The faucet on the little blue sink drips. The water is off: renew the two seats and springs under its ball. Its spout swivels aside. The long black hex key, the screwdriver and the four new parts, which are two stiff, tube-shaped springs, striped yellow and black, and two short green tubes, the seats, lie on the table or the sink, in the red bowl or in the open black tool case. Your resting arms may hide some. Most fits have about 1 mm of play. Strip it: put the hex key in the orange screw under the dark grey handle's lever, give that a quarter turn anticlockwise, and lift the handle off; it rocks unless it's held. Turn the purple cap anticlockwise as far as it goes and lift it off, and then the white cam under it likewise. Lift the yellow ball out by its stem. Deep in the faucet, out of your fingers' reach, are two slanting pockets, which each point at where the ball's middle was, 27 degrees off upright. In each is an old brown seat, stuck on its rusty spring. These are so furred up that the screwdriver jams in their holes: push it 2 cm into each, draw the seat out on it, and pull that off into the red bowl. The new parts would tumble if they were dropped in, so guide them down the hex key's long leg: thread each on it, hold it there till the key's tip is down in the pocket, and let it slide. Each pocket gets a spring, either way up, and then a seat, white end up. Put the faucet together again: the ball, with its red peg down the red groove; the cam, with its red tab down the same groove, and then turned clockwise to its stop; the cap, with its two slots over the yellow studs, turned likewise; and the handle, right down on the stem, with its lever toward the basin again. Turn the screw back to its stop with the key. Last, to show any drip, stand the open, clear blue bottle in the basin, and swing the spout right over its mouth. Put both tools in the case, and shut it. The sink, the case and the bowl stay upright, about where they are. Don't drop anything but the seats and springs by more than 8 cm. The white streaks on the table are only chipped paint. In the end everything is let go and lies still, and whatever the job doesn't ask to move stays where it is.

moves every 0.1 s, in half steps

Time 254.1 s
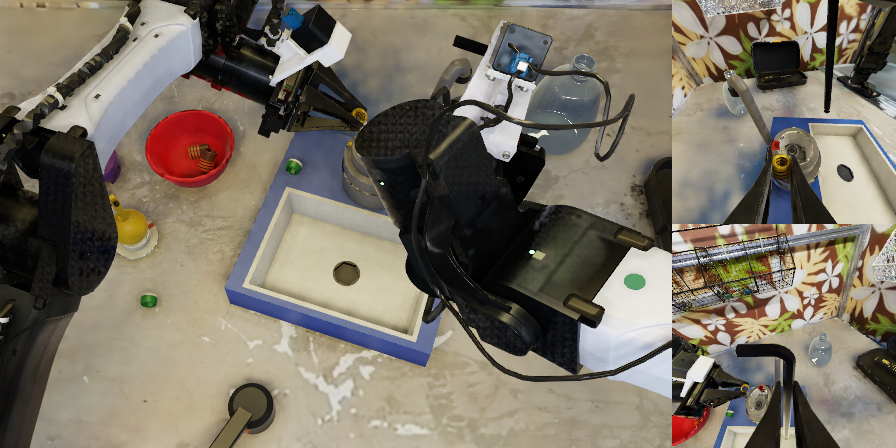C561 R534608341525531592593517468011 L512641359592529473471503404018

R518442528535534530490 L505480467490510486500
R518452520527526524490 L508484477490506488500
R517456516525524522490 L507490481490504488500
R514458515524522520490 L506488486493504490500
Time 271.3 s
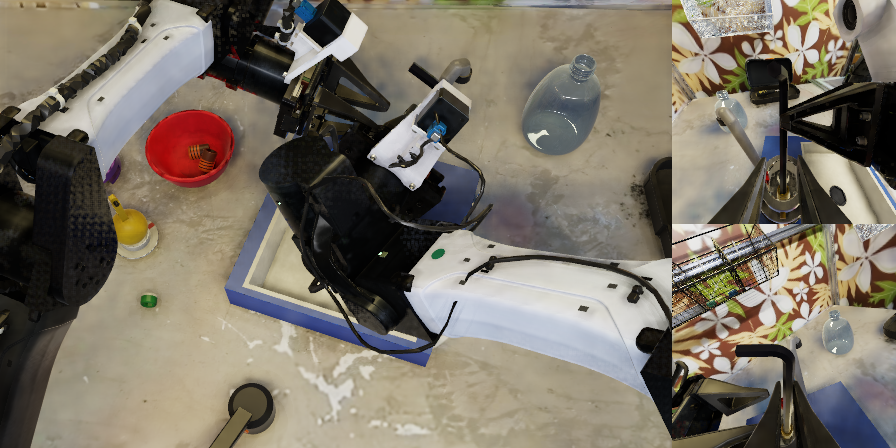C561 R525627351541519589580540455011 L517634355593522469468502405031

R526478495502504499490
R525478493
R525478493502506499490
R525478493502506499490
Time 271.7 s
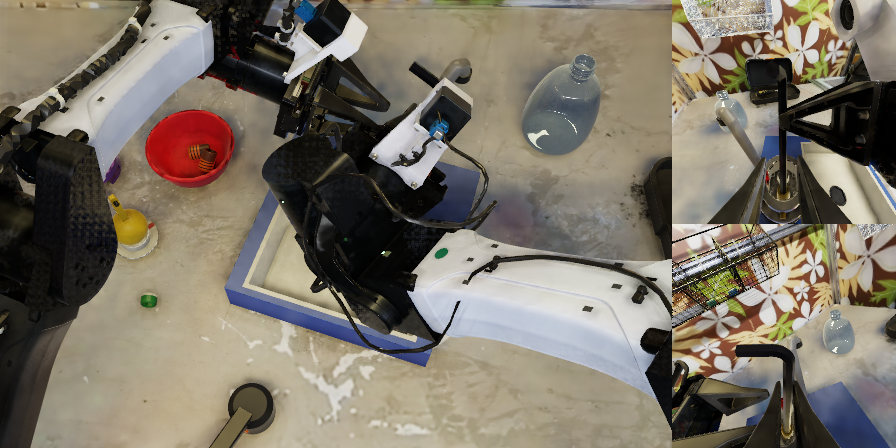C561 R525627351540519589580540455011 L517634355593522469468502405031

R525478493502506499490
R525478493504506499490
R525478493504508499490
R523478492504508499490
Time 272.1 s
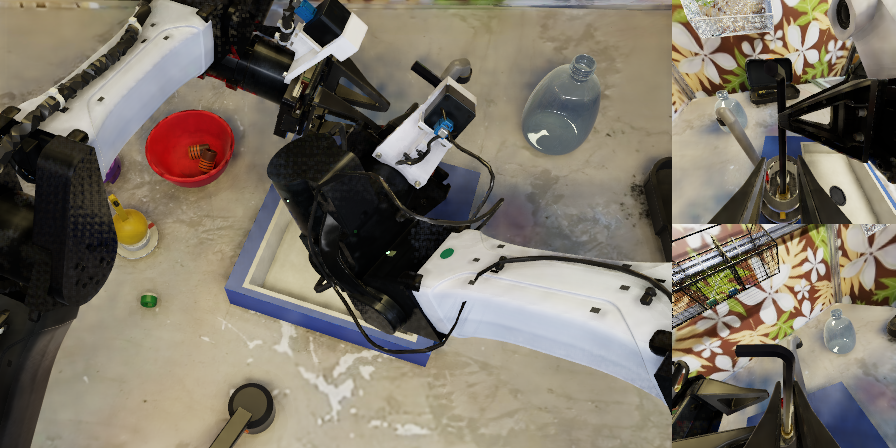C561 R525627351539520590580541456011 L517634355593522469468502405031

R521480492504508499490
R519484493503508497490
R515492496503508497490
R514496498503508497490
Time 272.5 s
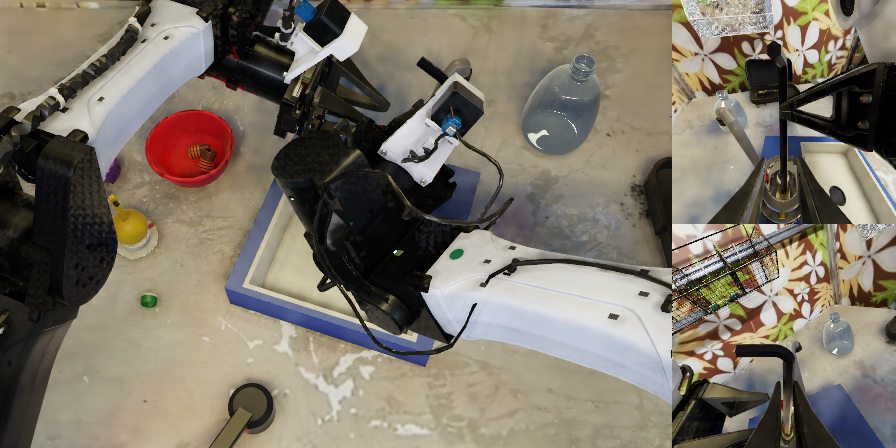C561 R526625350540519590580542456011 L517634355593522469468502405031

R512498499501508498490
R508498500501506498490
R504500501
R504500501
